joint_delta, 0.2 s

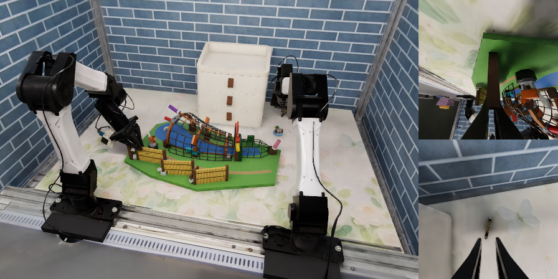R joints 8 140 112 -18 13 11, 631 -261 63, 69 -13 -71, -17 -98 1, 23. L joints 3 89 51 -57 33 -82, 232 228 81, -4 -55 -84, 100 -7 -1, 8. Camera -467 -153 704, 77 15 -62, 20 -98 0

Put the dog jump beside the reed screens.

R500500500500500500499 L502510492512493505492
